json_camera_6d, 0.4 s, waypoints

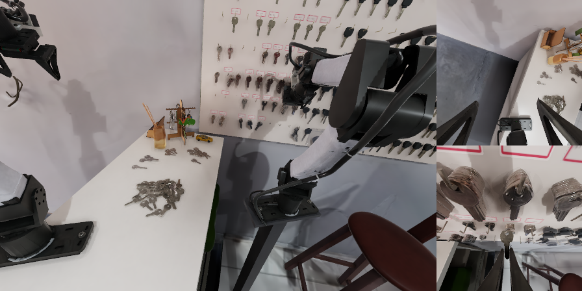R 296 -181 679, 8 5 100, 99 7 -8, 7. L -461 -179 400, -20 52 83, 97 -3 25, 92. Camera 415, 11 -85 -52
{"right": {"position": [0.296, -0.181, 0.679], "rotation": [0.073, -0.997, 0.040, 0.994, 0.070, -0.083], "gripper": 0.007}, "left": {"position": [-0.461, -0.179, 0.400], "rotation": [-0.148, -0.856, 0.496, 0.969, -0.026, 0.245], "gripper": 0.092}}

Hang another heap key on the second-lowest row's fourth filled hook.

{"right": {"position": [0.302, -0.176, 0.685], "rotation": [0.073, -0.996, 0.044, 0.994, 0.069, -0.084], "gripper": 0.002}, "left": {"position": [-0.461, -0.180, 0.400], "rotation": [-0.148, -0.856, 0.495, 0.969, -0.026, 0.245], "gripper": 0.092}}
